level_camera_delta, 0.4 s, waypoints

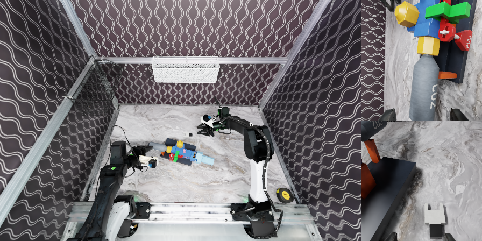R 114 793 543, -92 38 1, 2 2 100, 40. L -161 720 350, 60 55 59, -2 74 -67, 51. Camera 890, 0 79 62, 100 0 0

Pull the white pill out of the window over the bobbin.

R499489498502499500502 L500500500500500500501
